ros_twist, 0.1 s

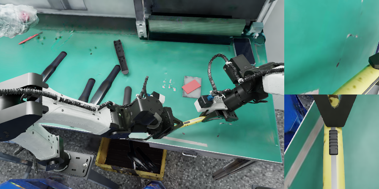R 213 -98 81, -31 63 -71, 90 43 -1, 14. L 179 -21 81, 33 -75 -58, 25 -52 82, 0. Camera -83 -2 717, 48 17 -86, 19 -98 -9

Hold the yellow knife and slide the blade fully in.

right_twist: {linear: {x: 0.000, y: 0.000, z: 0.000}, angular: {x: 0.00, y: 0.00, z: 0.00}}
right_gripper: {position: 0.000}
left_twist: {linear: {x: 0.021, y: -0.006, z: -0.002}, angular: {x: 0.14, y: 0.02, z: 0.04}}
left_gripper: {position: 0.000}
